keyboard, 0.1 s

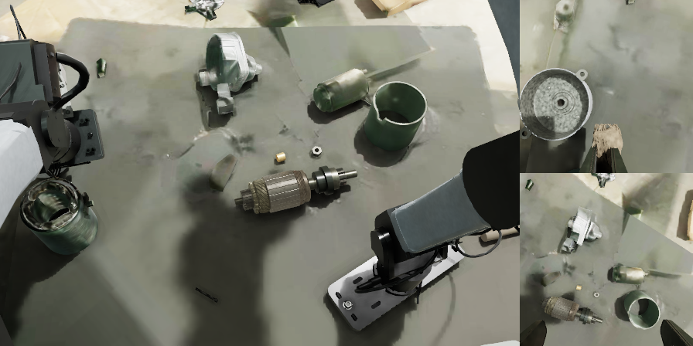R 89 400 472, -23 89 38, 84 -2 55, 92. L -262 617 382, -14 86 48, 97 2 24, 11. Camera 704, 1 88 48, 100 -1 0

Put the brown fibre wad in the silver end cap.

L> a14 f3 w3 x11
